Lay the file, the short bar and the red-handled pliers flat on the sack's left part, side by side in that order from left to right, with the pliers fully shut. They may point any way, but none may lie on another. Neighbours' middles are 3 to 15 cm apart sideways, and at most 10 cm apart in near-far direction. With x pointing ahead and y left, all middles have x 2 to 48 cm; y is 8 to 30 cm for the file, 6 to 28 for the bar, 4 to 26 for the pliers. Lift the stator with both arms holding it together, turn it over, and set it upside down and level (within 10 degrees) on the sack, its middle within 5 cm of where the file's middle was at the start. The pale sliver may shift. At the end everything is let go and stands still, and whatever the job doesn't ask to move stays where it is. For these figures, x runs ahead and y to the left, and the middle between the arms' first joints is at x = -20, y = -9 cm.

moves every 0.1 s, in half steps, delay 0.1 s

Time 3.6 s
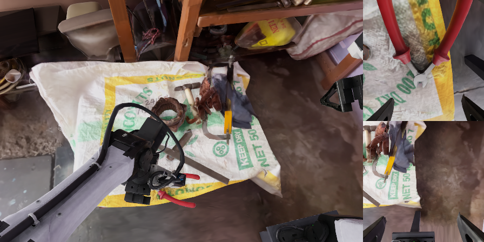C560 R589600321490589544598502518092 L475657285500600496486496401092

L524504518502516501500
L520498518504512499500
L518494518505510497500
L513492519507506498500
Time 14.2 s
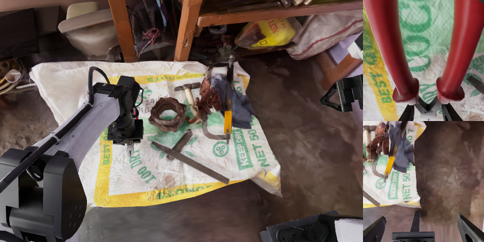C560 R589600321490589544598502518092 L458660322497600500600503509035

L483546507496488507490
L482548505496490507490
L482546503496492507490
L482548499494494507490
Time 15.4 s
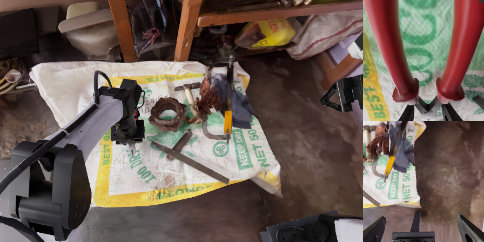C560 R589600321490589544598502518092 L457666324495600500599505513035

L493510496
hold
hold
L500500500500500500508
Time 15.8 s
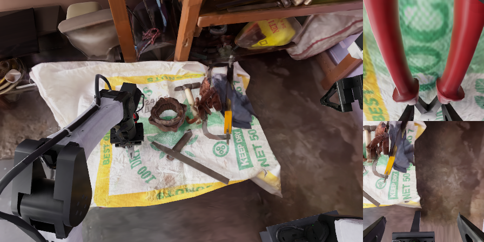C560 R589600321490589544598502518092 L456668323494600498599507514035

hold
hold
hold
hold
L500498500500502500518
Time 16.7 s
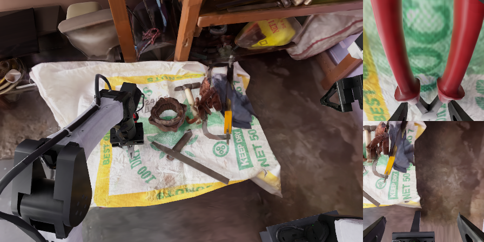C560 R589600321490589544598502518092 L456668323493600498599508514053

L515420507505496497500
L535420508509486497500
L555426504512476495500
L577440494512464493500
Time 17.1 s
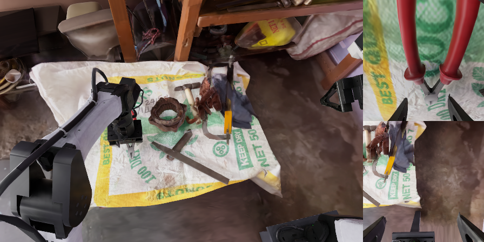C560 R589600321490589544598502518092 L456662322492599494598509518053

L596448487512456493500
L601454482511450491500
L604456481512446489500
L604456481512444489500
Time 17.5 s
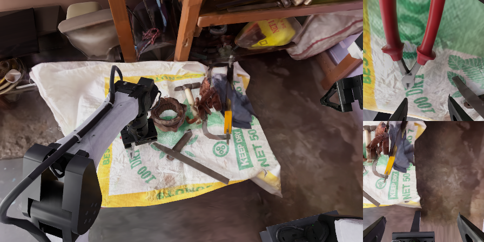C560 R589600321490589544598502518092 L468659319491599495593510536053

L605456477510442488500
L605464477510444488500
L604476475508444488500
L577480481505458489500
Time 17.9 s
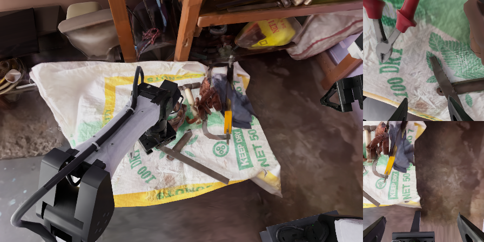C560 R589600321490589544598502518092 L481657315493600497580507559053

L576492483505458489500
L578502484505460489500
L574508483503464490500
L571512478498468491500
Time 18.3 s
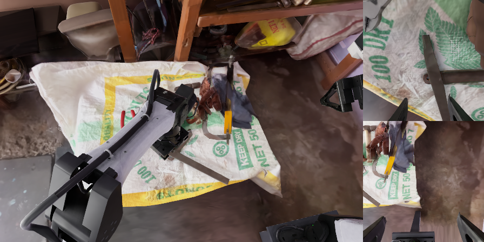C560 R589600321490589544598502518092 L490657313495600500567503574053

L560518480498472493500
L555516485498476493500
L550512486498480493500
L546508487498484493500
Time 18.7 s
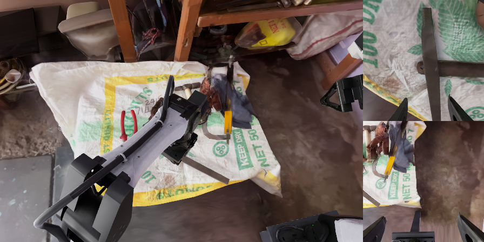C560 R589600321490589544598502518092 L497660310495600500557503582053

L540506491498488491500
L540504491498490491500
L538504491498492493500
L539506487498492493500
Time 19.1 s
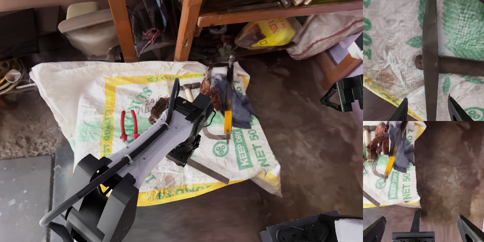C560 R589600321490589544598502518092 L499661310496600501551502586053

L539506489498492493500
L532504491498496493500
L528502492497498495500
L525502493497500495500
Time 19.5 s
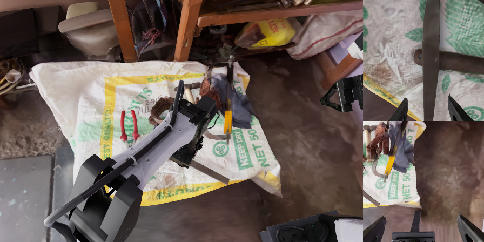C560 R589600321490589544598502518092 L501661309496600501547501588053

L525502493497502495500
L523500492497502495500
L523498492497502495500
L519498493497502495500
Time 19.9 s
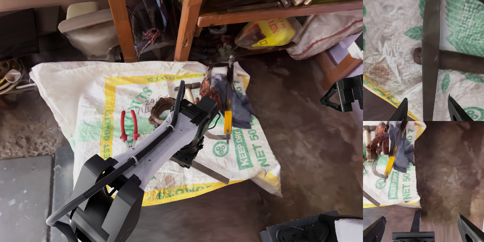C560 R589600321490589544598502518092 L503662309497600501547501588053

L514500496
L505500497
hold
hold
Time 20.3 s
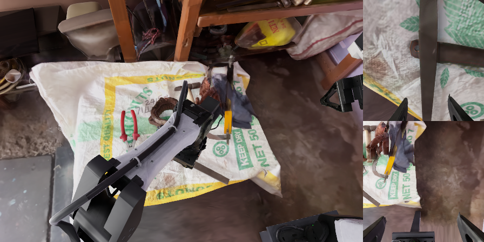C560 R589600321490589544598502518092 L505662308499600500547500588053

hold
L500504500
L499508498
L497516495
L494526492
L491534487
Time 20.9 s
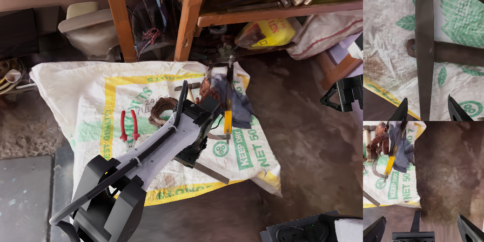C560 R589600321490589544598502518092 L505662309500600502547498588053

L488538484494500505500
L490534484494500505500
L488534484494500505500
L488534484494500505500
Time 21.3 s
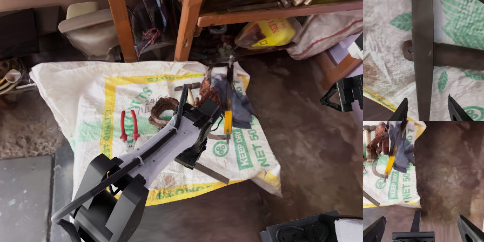C560 R589600321490589544598502518092 L506665309501600502547498588053

L491534487494502505500
L493532489494502505500
L493526489494500505500
L491518489
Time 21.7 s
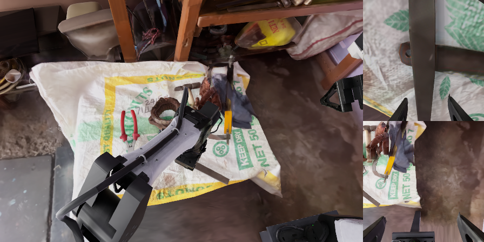C560 R589600321490589544598502518092 L506668309500600502547499588053

L493512489
L492512491
L492512491
L493512489
L493512489
L494508492
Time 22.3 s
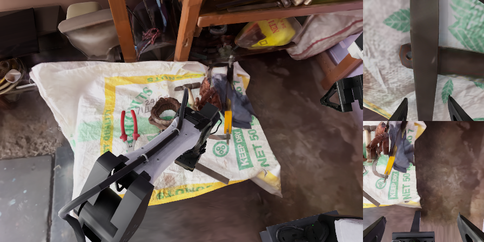C560 R589600321490589544598502518092 L505670309499600501547500588053

L495504494
L495504494
L497504495
L497502495498502501460
L497502495498500501460
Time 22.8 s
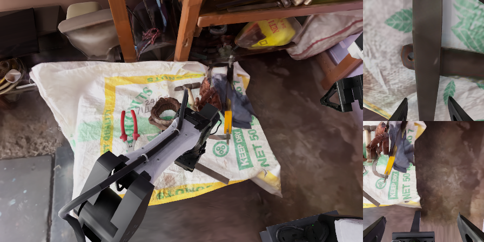C560 R589600321490589544598502518092 L505670309500600501547500588043

L495500494498500501468
L497500497499500502476
L497496497500500500476
L497492497499500502476
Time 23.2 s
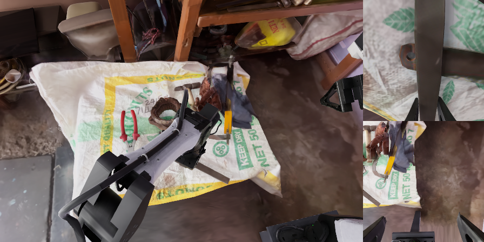C560 R589600321490589544598502518092 L505670309500600501547499588024

L497468497
L497444497
L499422502
L516404524511502493490
L522414532516500488490
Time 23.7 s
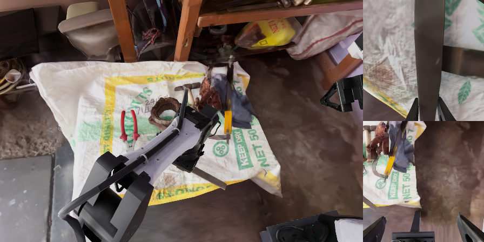C560 R589600321490589544598502518092 L502667304494600494547508588024

L519434529516500488490
L515448521513500491490
L515448521513500491490
L515448521513500491490
L515448521513500491490
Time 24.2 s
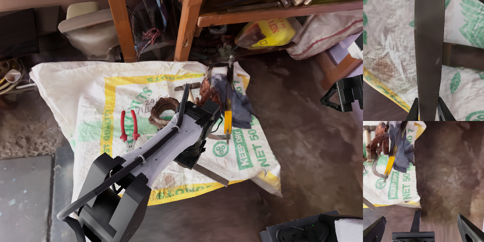C560 R589600321490589544598502518092 L503664306495600495547507588024

L511454518511500491490
L507464512508500494490
L504472507506500495490
L502482507
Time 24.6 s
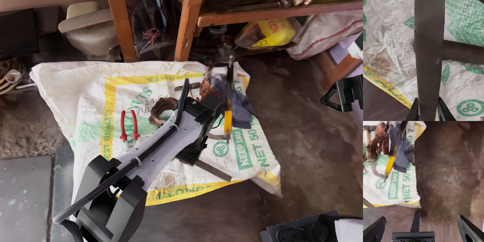C560 R589600321490589544598502518092 L505659308498600499547502588024

L499494502
hold
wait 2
L479500500500506500490
L460498501500512500490
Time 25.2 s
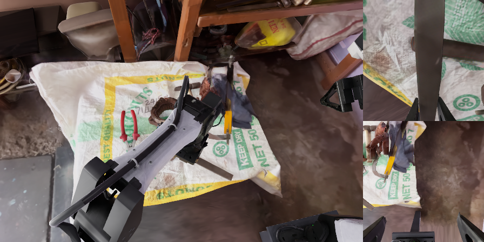C560 R589600321490589544598502518092 L505657308499600500548500588024

L434496497499520502490
L411498503497524503490
L401504504496528505490
L429510500496524505490
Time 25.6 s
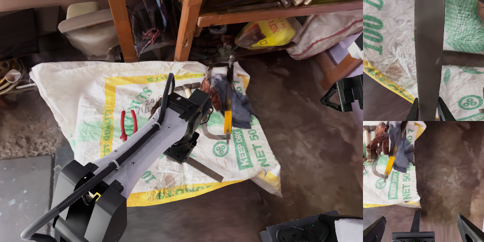C560 R589600321490589544598502518092 L496654308500600500554500584024

L430512496496526505490
L424510496496528505490
L407508497496532505490
L425508500496526505490
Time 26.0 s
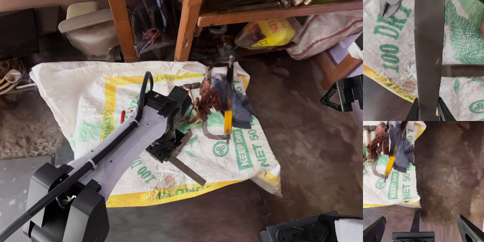C560 R589600321490589544598502518092 L485653308499600499562501578024

L425508499496528505490
L420512495496530507490
L406512493496532507490
L421510497496526505490
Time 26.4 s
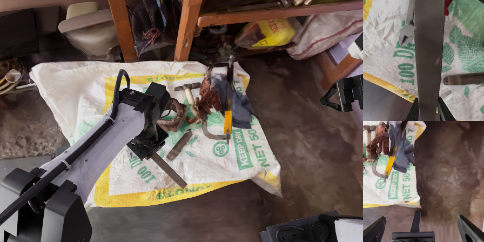C560 R589600321490589544598502518092 L474651309499600499571501571024

L423510498496528507490
L420510495496530507490
L406512493494532507490
L421512493496526507490
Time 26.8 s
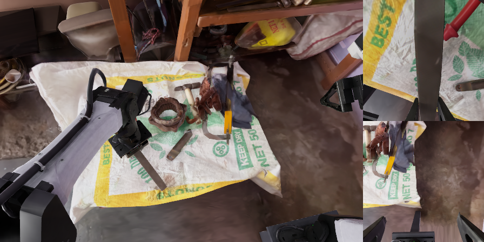C560 R589600321490589544598502518092 L463650310499600500578501562024

L424514496496530507490
L421518497494532507490
L412518501494534507490
L403524509493534508490
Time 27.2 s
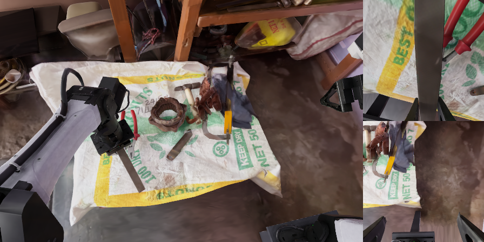C560 R589600321490589544598502518092 L451649312498600500585501553024

L406528516493536508490
L419530520494536507490
L418534530494536507490
L416540535492538506490
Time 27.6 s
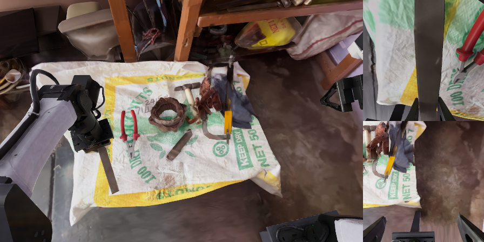C560 R589600321490589544598502518092 L438649313497600501591502541024

L421542533492534506490
L427550528492532506490
L439554523492528506490
L450554521492524506490
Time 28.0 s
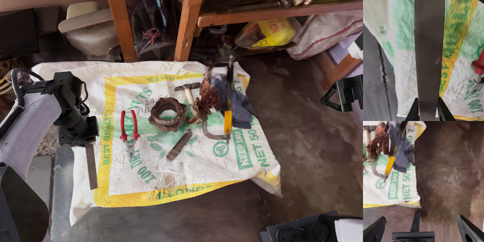C560 R589600321490589544598502518092 L427651318496600501596504528024

L466560511491518503490
L477560508493512504490
L484562504493506502490
L487564494489504501490
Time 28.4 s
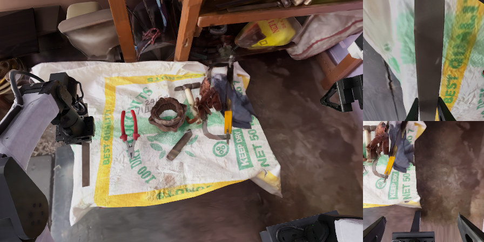C560 R589600321490589544598502518092 L423654322495600503598504521024

L488568484485502502490
L489566480483502501490
L489566480485500502490
L489566482487500500490
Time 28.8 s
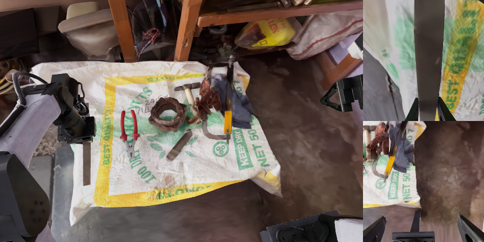C560 R589600321490589544598502518092 L423657323495600504598505520024

L489568480485500500490
L490564478485500502490
L491558481485500502490
L491554481485500500490
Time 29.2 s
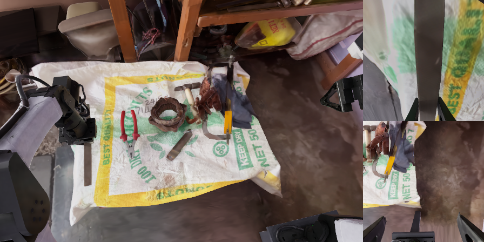C560 R589600321490589544598502518092 L423659323494600504598505520024

L491552481485500500490
L491552481485500500490
L491552481487500500490
L493544481487500500490
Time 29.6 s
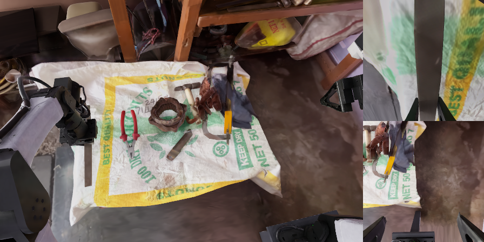C560 R589600321490589544598502518092 L422661322495600502598505520024

L493524488491502502490
L497506497
L496502499
L496502499
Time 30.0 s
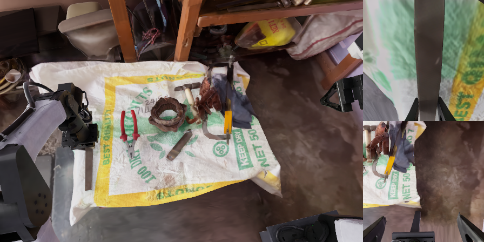C560 R589600321490589544598502518092 L422665320495600499598505519024

L496502499
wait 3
L498502499499498502514
hold
hold
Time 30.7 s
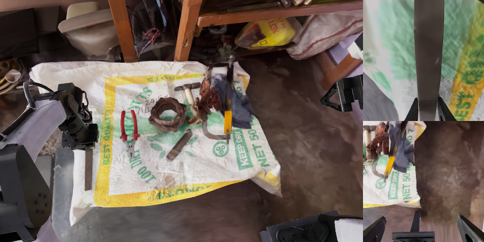C560 R589600321490589544598502518092 L422665320494600498598506518031

L501502498500498500491
L502502499501498498491
L504502499501498496495
L504502499
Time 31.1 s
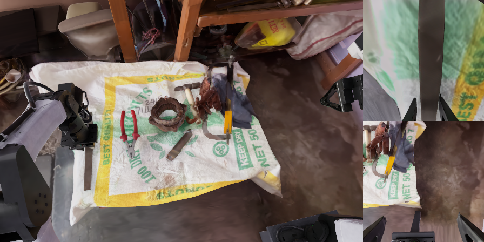C560 R589600321490589544598502518092 L421665320493600498598508518028

L504502499
L504502499
L504500499501500498514
L504496499501500498514
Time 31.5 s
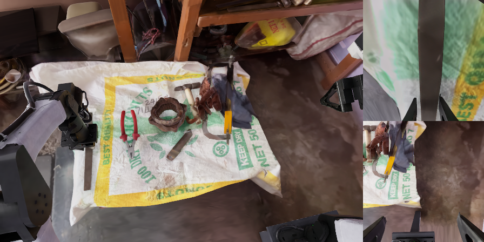C560 R589600321490589544598502518092 L421665320494600498598507519031

L501476498500500500507
L501456498
L514434502504506501500
L528416519513512500500
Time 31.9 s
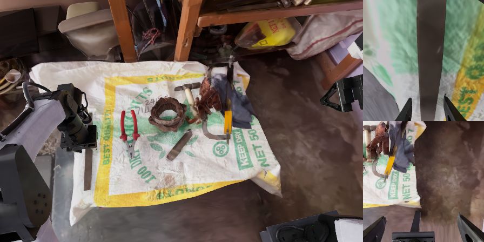C560 R589600321490589544598502518092 L422664318495600494598506519041

L556422523519522499505
L580428526524530497505
L590438521524534497500
L595454512521536494500
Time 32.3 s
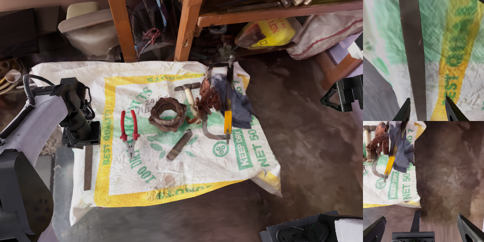C560 R589600321490589544598502518092 L428658319495600498599506512046

L597468504519536493500
L599470503517536493500
L604468502517538491505
L605466504519540491505
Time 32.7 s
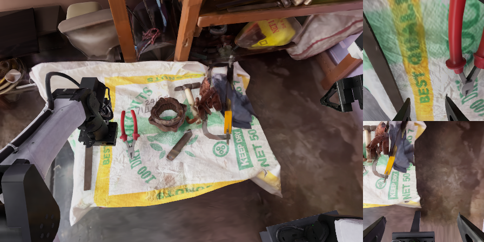C560 R589600321490589544598502518092 L443657320497600506600503495048

L604466502519540491500
L606466501519540491500
L606468501520538489500
L601470499518538489500
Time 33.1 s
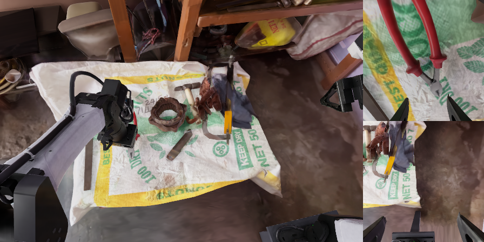C560 R589600321490589544598502518092 L456657321501599513598501480050

L601476497517538491500
L601480497517538491500
L595482495515534492500
L595486495515534492500
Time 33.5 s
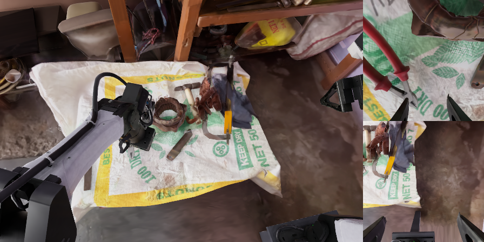C560 R589600321490589544598502518092 L471657321507598519593500464050

L597492496516534490500
L592498492513534491500
L583504489508532494500
L572506490506528495500
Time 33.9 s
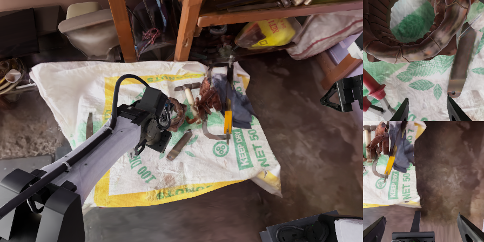C560 R589600321490589544598502518092 L484658322514596525587500451050

L564510490504524495500
L557508490504522495500
L551502490504520495500
L543502490503518497500
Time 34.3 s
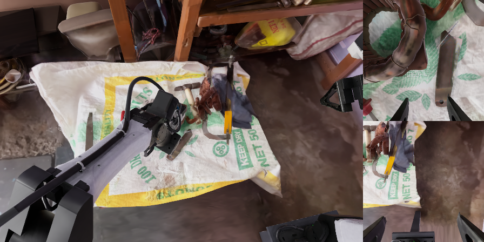C560 R589600321490589544598502518092 L491659322517595526583500444050

L538502491503516497500
L538502491503516497500
L539502489502516499500
L539504487501516498500
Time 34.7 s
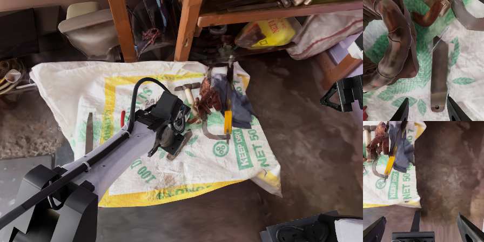C560 R589600321490589544598502518092 L494660322519594527581501441050

L537502488501516498500
L531498493503514497500
L528494496503512497500
L525492493501510496500
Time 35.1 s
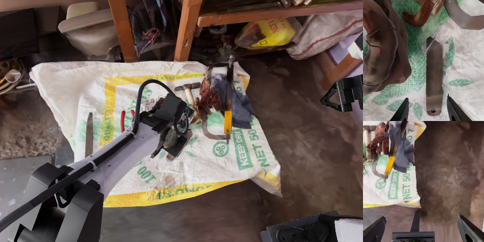C560 R589600321490589544598502518092 L496661321519594527579501439050

L524492490501510496500
L524492490501510496500
L524492490501510496500
L521492494501508498500
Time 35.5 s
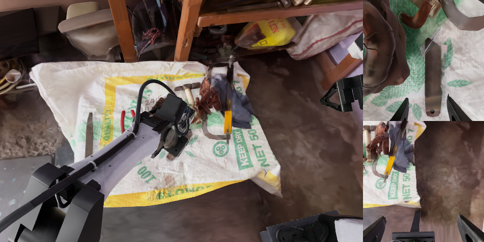C560 R589600321490589544598502518092 L497661321520594527579501438050

L513492498502506499500
L506492502
L503494503
L501494502
